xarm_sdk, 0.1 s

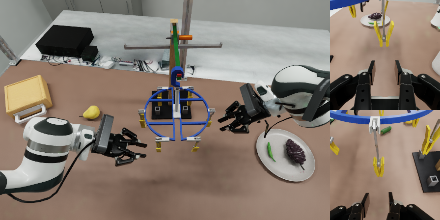R 538 -189 213, -12 69 -72, 99 15 -2, 37. L 380 102 223, 11 -89 -43, -99 -13 1, 37. Camera 147 -15 839, 56 9 -82, 15 -99 0
right.set_servo_cartesian([537.8, -188.6, 212.7, -178.4, -44.0, 97.5])
right.set_gripper_position(356)
left.set_servo_cartesian([380.4, 101.6, 223.0, 178.3, -64.3, -81.2])
left.set_gripper_position(352)

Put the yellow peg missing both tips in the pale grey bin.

right.set_servo_cartesian([539.6, -187.7, 218.2, -179.6, -45.0, 98.1])
right.set_gripper_position(355)
left.set_servo_cartesian([382.1, 102.2, 224.8, 180.5, -65.1, -82.4])
left.set_gripper_position(356)
